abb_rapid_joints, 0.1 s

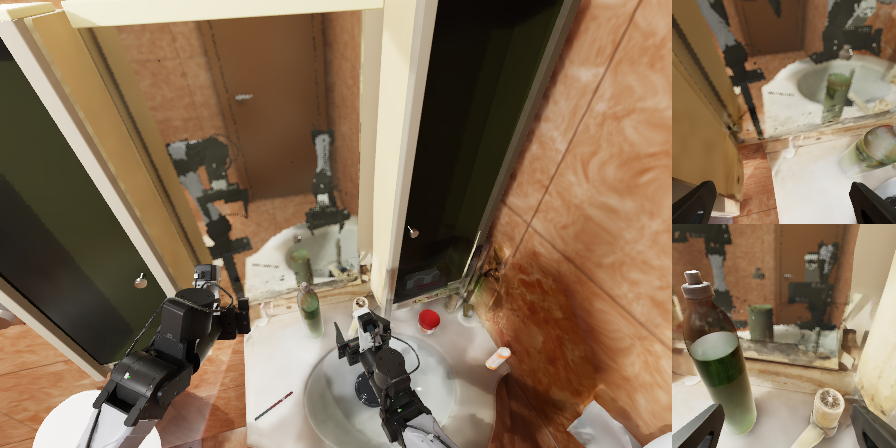R joints 23 53 10 36 3 -2, 299 -108 184, 93 34 -12, 34 -94 2, 88. L joints -23 53 67 -48 -19 -13, 280 176 316, 84 1 -54, 0 -100 -1, 92. Camera -69 -60 895, 71 -1 -71, -3 -100 -1
T_ROB_R: MoveAbsJ [22.9,53.1,10.4,36.5,3.3,-1.8], vmax, fine, tool0;
T_ROB_R: g_MoveTo 87.5;
T_ROB_L: MoveAbsJ [-23.1,53.0,66.7,-48.5,-19.1,-12.7], vmax, fine, tool0;
T_ROB_L: g_MoveTo 92.0;

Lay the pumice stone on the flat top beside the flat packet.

T_ROB_R: MoveAbsJ [14.3,47.1,9.2,26.7,-5.4,-2.1], vmax, fine, tool0;
T_ROB_R: g_MoveTo 80.3;
